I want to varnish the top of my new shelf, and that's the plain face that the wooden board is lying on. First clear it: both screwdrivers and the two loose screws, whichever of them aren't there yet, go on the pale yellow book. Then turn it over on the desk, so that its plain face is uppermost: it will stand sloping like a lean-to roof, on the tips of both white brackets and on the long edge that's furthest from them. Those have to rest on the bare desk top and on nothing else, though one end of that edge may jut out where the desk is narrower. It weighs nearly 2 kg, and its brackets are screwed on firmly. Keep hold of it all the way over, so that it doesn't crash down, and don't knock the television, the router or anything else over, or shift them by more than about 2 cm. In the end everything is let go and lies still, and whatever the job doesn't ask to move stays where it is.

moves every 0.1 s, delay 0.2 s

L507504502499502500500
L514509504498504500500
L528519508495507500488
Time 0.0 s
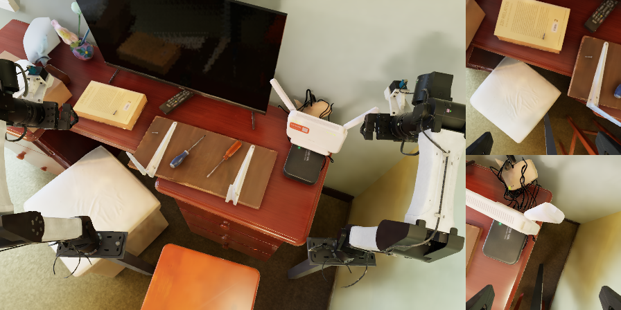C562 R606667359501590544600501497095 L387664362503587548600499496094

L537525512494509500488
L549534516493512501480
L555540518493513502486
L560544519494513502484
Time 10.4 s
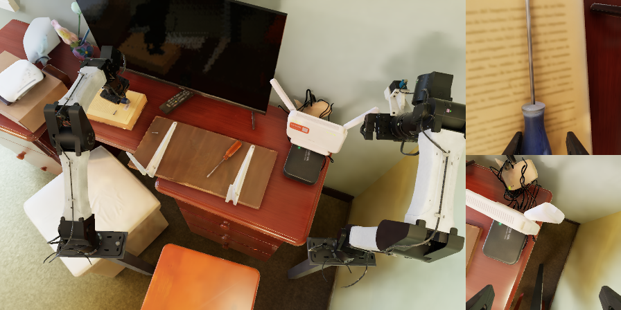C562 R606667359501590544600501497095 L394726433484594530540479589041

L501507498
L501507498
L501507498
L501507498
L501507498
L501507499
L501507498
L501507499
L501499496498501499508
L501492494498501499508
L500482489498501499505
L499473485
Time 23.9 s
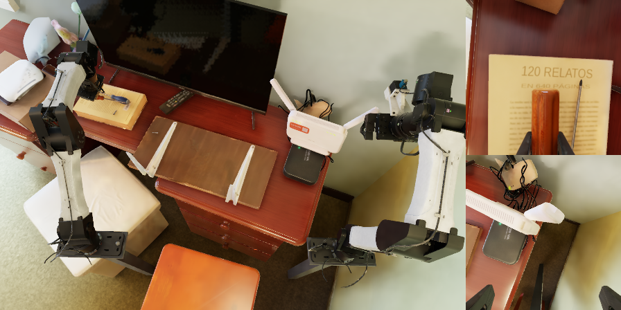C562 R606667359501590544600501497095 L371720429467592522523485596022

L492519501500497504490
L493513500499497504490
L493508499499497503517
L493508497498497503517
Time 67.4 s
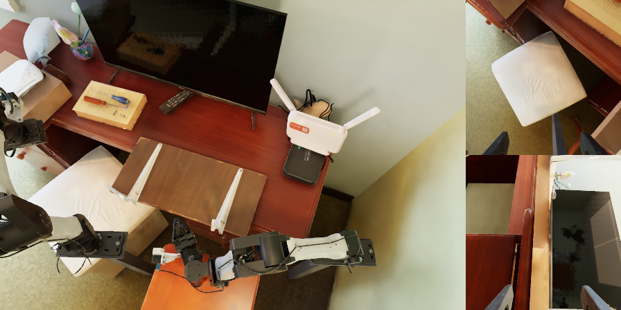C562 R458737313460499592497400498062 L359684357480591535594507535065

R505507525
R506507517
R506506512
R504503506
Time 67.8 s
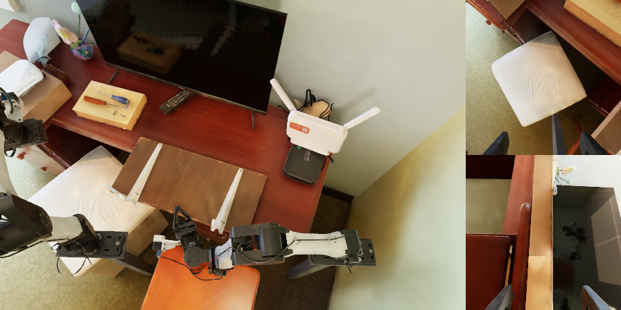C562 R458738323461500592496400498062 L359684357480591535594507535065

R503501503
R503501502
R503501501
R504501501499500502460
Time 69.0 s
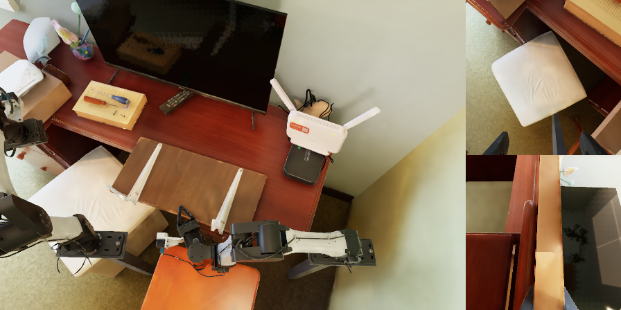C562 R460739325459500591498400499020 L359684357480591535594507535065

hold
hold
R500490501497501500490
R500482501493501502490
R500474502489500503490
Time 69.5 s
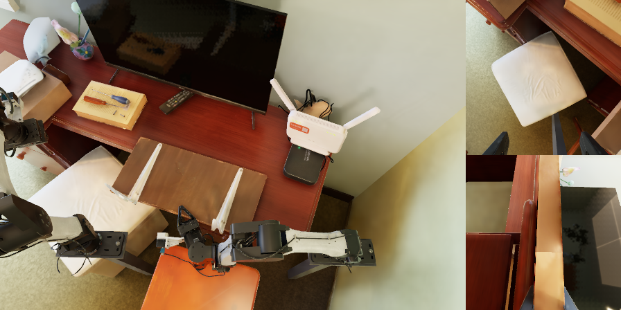C562 R460739325459500591498400499020 L359684357480591535594507535066

R499468502487501503490
R498466500486501504490
R497465497486501504490
R497464490485501504490
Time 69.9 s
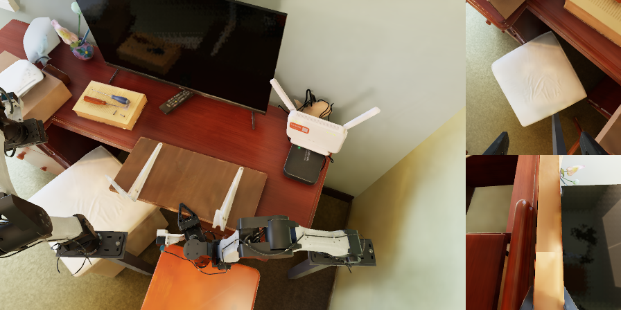C562 R460734326458508590501400509020 L359684357480591535594507535066

R496463482485501504490
R495462475485501504490
R494462468485501504490
R494462462485500504490
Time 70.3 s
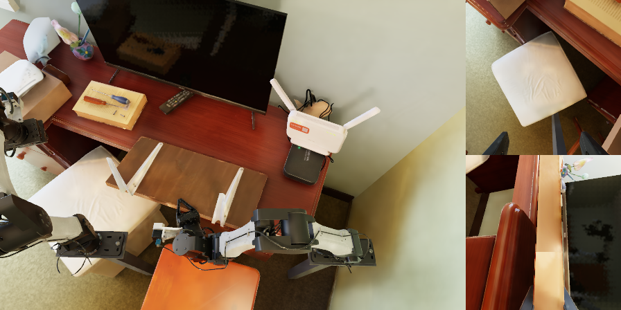C562 R460726326459520589506403524020 L359684357480591535594507535066

R494461459485499505490
R493460456485498506490
R492459455485498506490
R491458453485498507490
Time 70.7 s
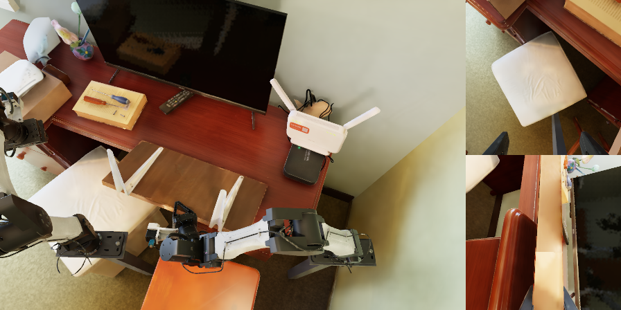C562 R459720321461530587511408537021 L359684357480591535594507535066

R491458450484497507490
R492459449484497507490
R493460449484497507490
R496461457485497507490
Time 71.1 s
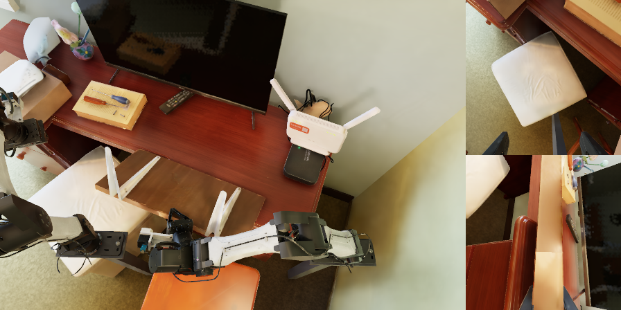C562 R457714313462540583516414548021 L359684357480591535594507535066

R498463465486497507490
R502465478486498507490
R503464486485498507490
R505461492483498508490
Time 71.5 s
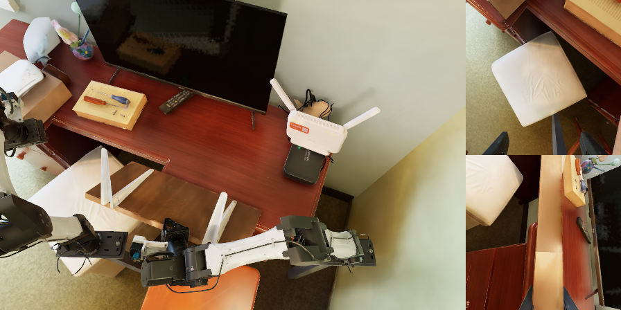C562 R455709304459547578519421558021 L359684357480591535594507535066

R506460496482498508490
R507460500481497509490
R508461503480497509490
R509462506479497510490
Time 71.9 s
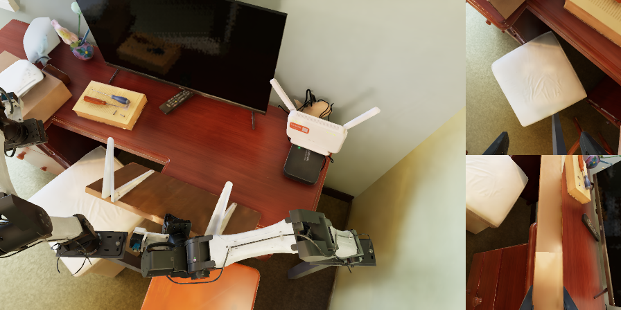C562 R456704307458554573524429567021 L359684357480591535594507535066

R510464508478496510490
R511466510478496510490
R511468511477496510490
R510471511477496510490
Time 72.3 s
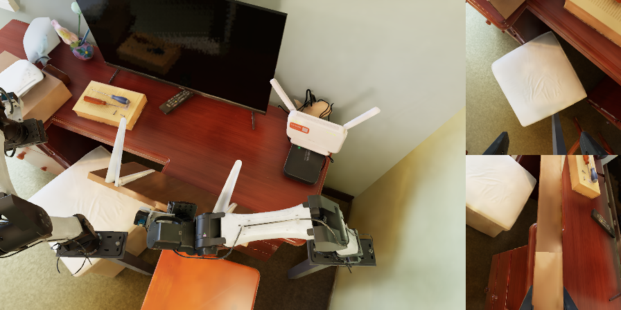C562 R459697314454563563529444578021 L359684357480591535594507535066

R509473511477496510490
R508476511478496511490
R508479511478496511490
R507482511478496511490
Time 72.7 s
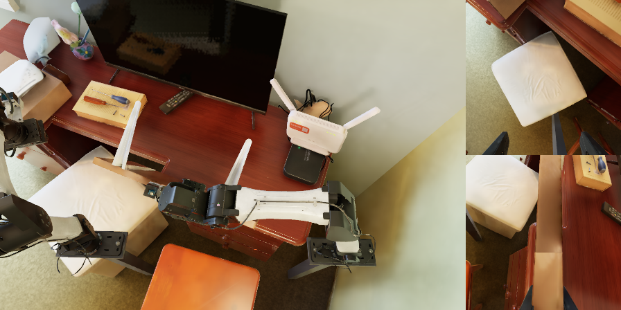C562 R463692323450571550532462587021 L359684357480591535594507535066

R506484511479497510490
R506488511479497510490
R505491511479497510490
R505493512478497510490
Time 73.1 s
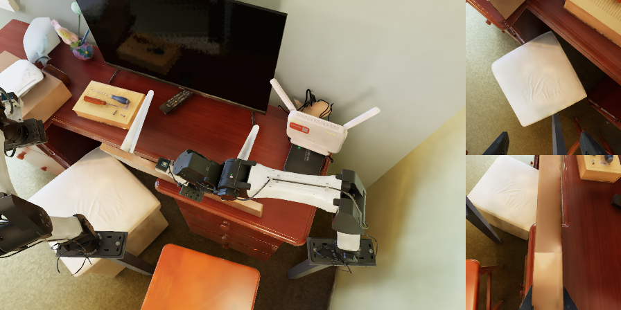C562 R467690333444575537534481592021 L359684358480591535594507535066

R505495512478497510490
R505500513477497510490
R504504513477497510490
R503509513476497510490
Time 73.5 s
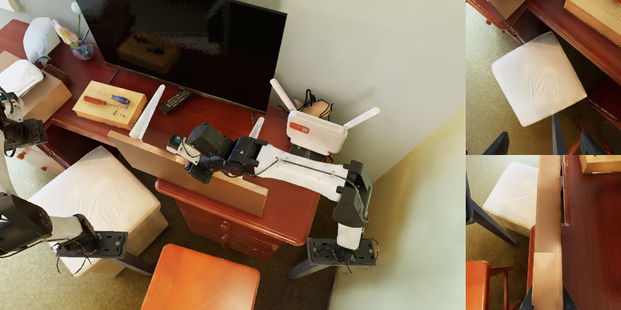C562 R471689342439575524536500593020 L359684358480591536594507535066

R503513513476496509490
R502516514474496509490
R501519515473495509490
R502522517472495508490
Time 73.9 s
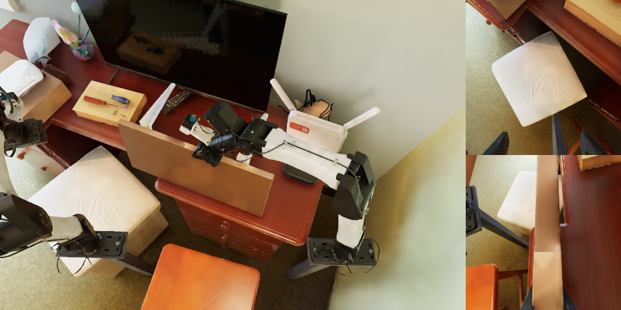C562 R475689352432572512536519591020 L359684358480591536594507535066

R501524518472495508490
R500525516473495508490
R499526515475495507490
R498524512478496506490
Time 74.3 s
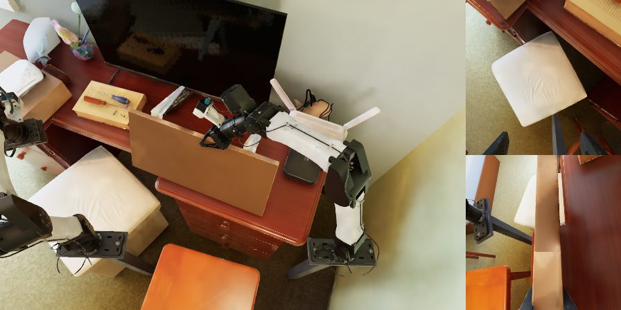C562 R480693364425566497534543584020 L359684358480591536594507535066

R497522509480496505490
R495520505483496504490
R495518504484496504490
R494516501486496503490
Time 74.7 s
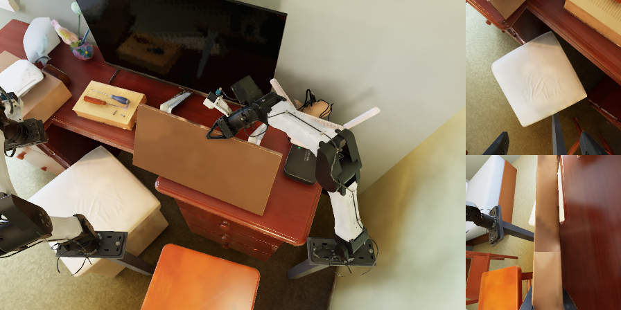C562 R484698373420558485530561573020 L359684358480591536594507535066

R494514500487496503490
R493513498489496502490
R493511497490497502490
R493510497490497502490
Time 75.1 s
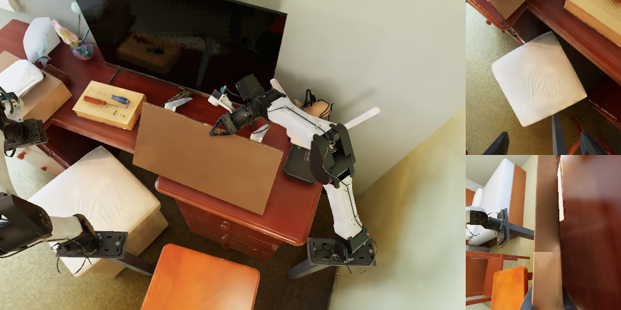C562 R486702377418552478527570566020 L359684358480591536594507535066

R493510497490497502490
R492510497490497502490
R492509496491497502490
R491506494493497501490
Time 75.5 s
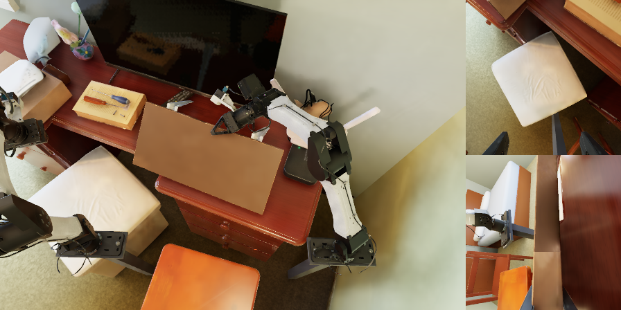C562 R487705380416549475525575562020 L359684358480591536594507535066

R490504492495497500490
R490503491496497500490
R490502490496497500490
R490503490496497500490
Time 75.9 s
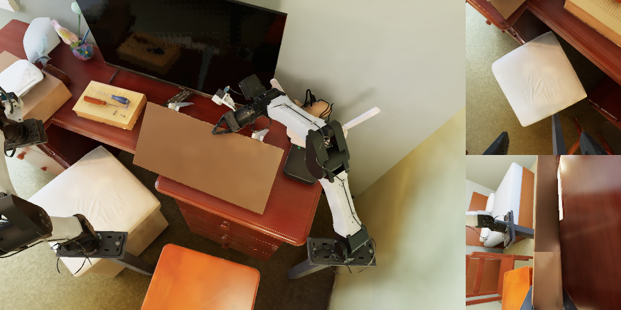C562 R487706381416547474524577559020 L359684358480591536594507535066

R490502490496497500490
R490502490496497500490
R492502490496497500490
R493501490497497499490
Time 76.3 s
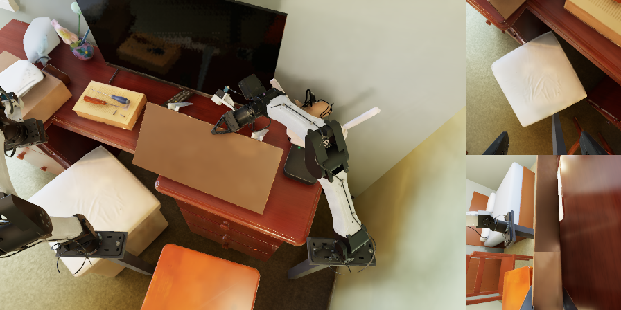C562 R487707381416546473524577559020 L359684358480591536594507535066

R495500491497498499490
R497500492
R500501494
R501501495
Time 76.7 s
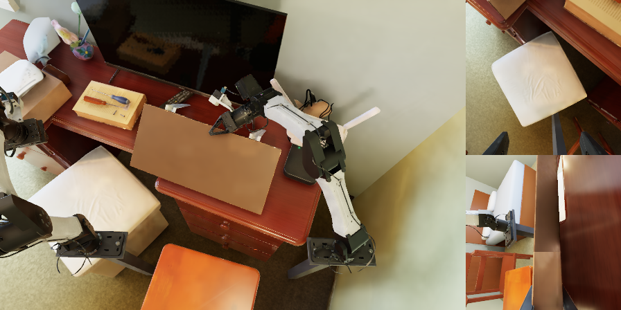C562 R485707380416546471523578559020 L359684358480591536594507535066

R501501495
R501501495
R501501496
R501501496
R500500497
R501500497
R500500497
R501500497
R501500497
R501500498
R501500498
hold
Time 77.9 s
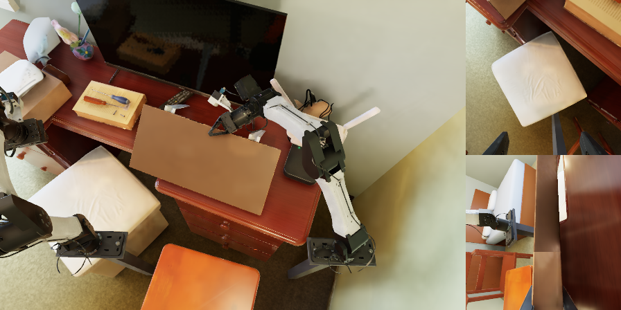C562 R485707379416546470523578558020 L359684358480591536594507535066

hold
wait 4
R500499502501500501540
R500500503501500501540
R500500505502500501540
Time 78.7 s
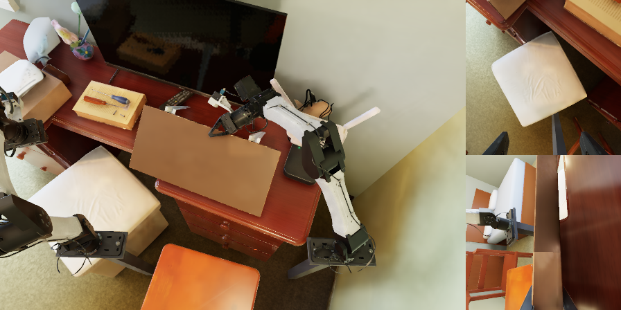C562 R485707378417546469523579557025 L359684358480591536594507535066

R503503512504502500522
R503506514504503499516
R504508515505503498506
R504509516505503498500
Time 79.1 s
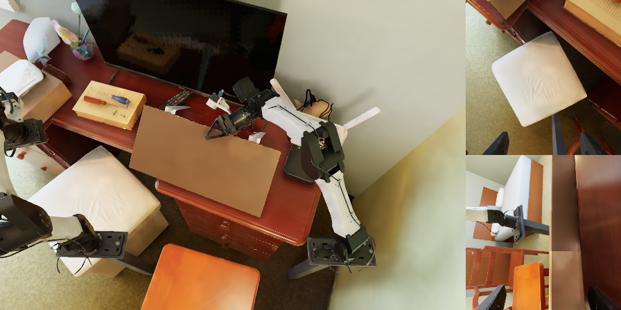C562 R484706376417543465519582554077 L359684358480591536594507535066

R504509516505503498500
R504509516506504498500
R504510517506504498500
R507505522507508501500
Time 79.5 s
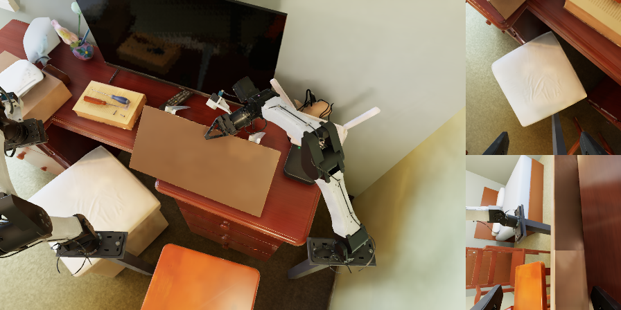C562 R484705375417543465520582554080 L359684358480591536594507535066

R511501526508513505500
R515494529508518508500
R516485532509521510500
R512473533510519510500
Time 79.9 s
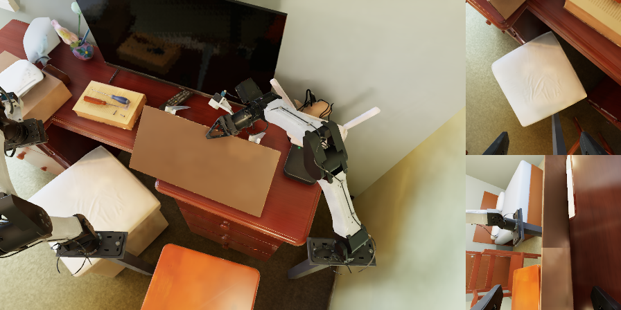C562 R486707377414541469520582554080 L359684358480591536594507535066

R510464534511517510500
R508449522511513508500
R509438510510510505500
R511437493509508503500
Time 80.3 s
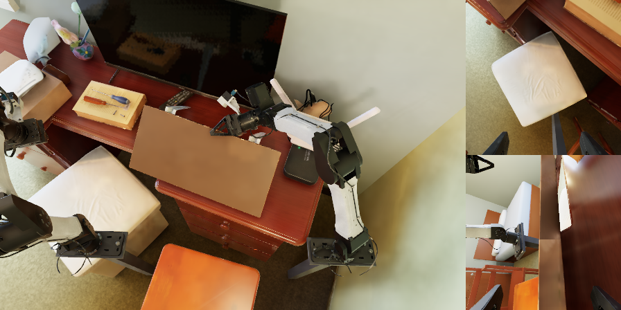C562 R488703379408535481521583552080 L359684358480591536594507535066

R511443481507507502500
R511449478507505503500
R507461481507505502500
R505483495504505500500
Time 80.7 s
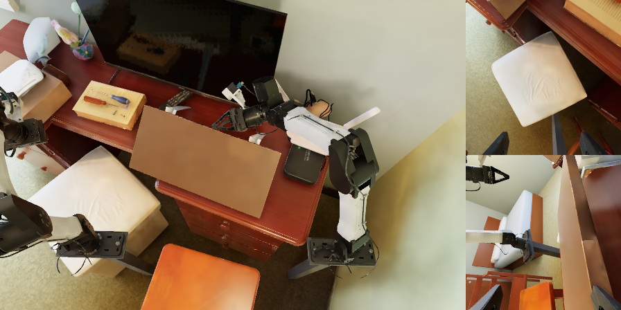C562 R491688374407534486521581554080 L359684358480591536594507535066

R505499506502506499500
R505503513502507499500
R505503513503507499500
R504500514504506499500
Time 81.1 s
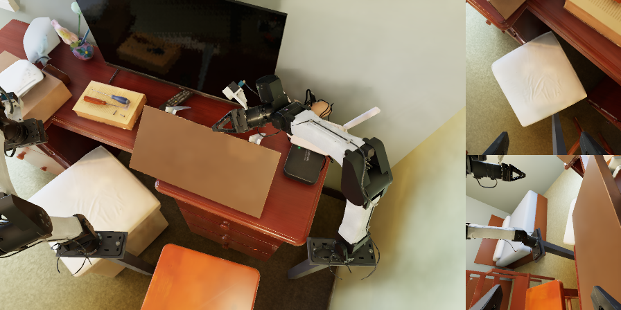C562 R491680368406532485519581555080 L359684358480591536594507535066

R504498515505506500500
R504497513505505500500
R502496509505503501500
R502497506503502501500
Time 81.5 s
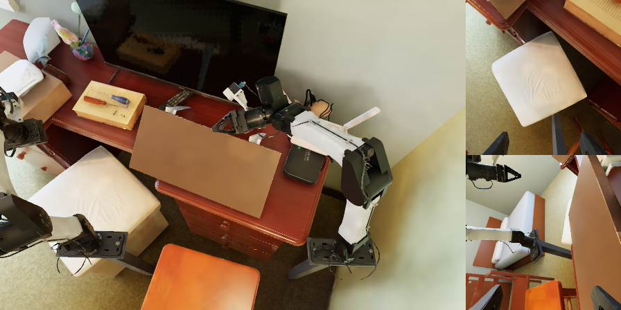C562 R491682369406533488522581555080 L359684358480591536594507535066

R502497504
R503498502
R502498500
R501498499
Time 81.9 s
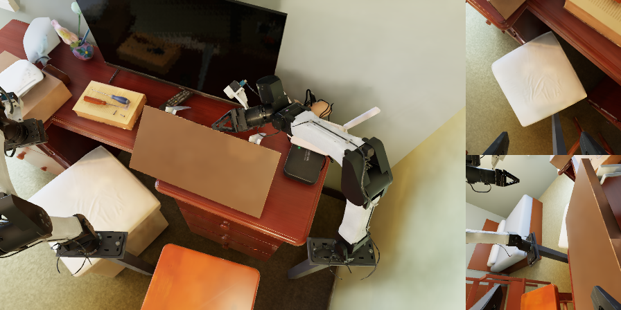C562 R491681371406533491522579557080 L359684358480591536594507535066

R500498499
hold
hold
hold
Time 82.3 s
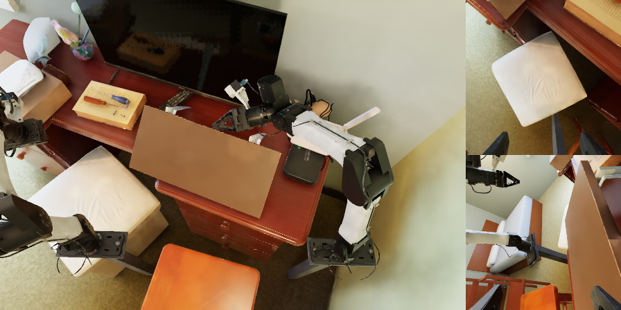C562 R492681371406533491522579557080 L359684358480591536594507535066

hold
hold
hold
hold
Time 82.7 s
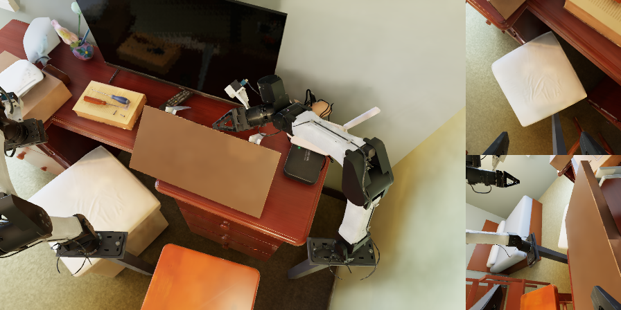C562 R492681371406533491522579557080 L359684358480591536594507535066

hold
hold
hold
hold
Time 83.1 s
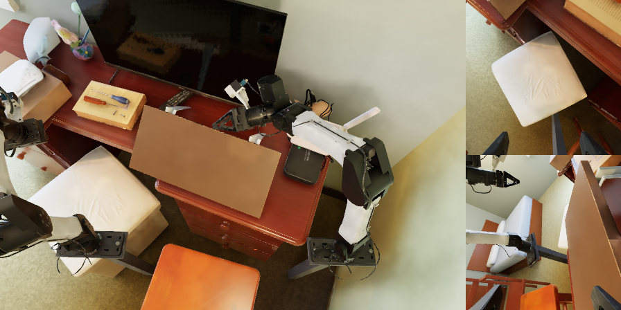C562 R492681371406533491522579557080 L359684358480591536594507535066

hold
hold
hold
hold
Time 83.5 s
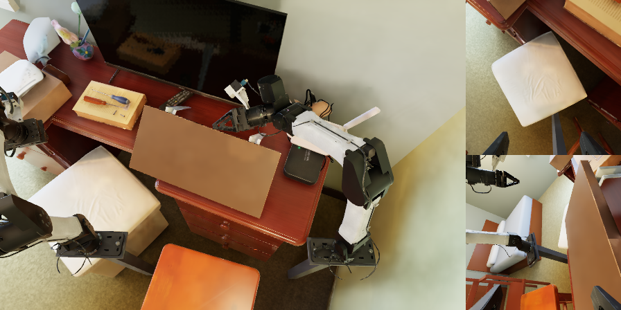C562 R492681371406533491523579557080 L359684358480591536594507535066

done
